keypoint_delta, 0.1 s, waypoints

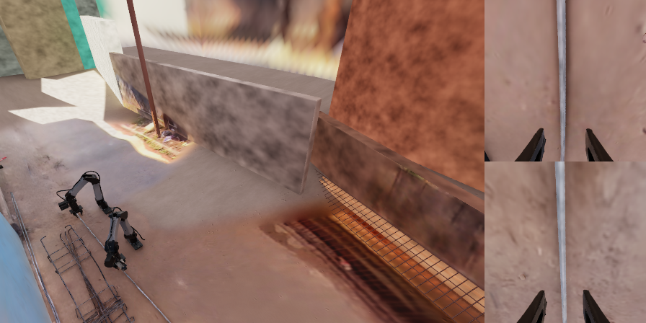R -1599 1700 1647, 1 100 0, 65 -1 76, 37. L -958 1700 1103, 0 100 1, -63 1 -78, 42. Camera 1760, 0 54 84, 100 0 0

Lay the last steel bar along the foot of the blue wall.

R501514501495500494500502501 L500520499497499498502499505
